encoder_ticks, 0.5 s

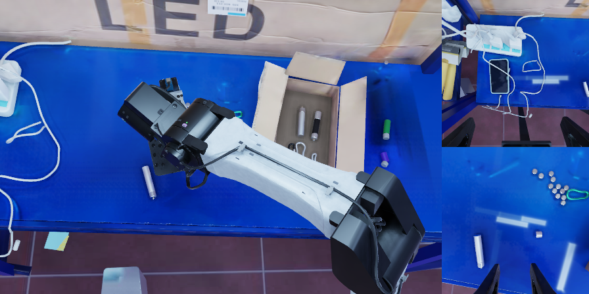R joints 51 112 91 -56 14 37, 296 -2 97, 32 3 -95, 20 -98 4, 35. L joints 12 77 97 -84 5 11, 274 353 296, 44 0 -90, 0 -100 0, 95. Camera 0 -1 853, 37 -9 -92, -3 -100 8
2633,3324,3085,1412,2204,2474,35,2190,2927,3150,1092,2110,2170,95

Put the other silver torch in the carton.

2688,3422,3170,1388,2158,2493,35,2190,2927,3150,1092,2110,2170,95
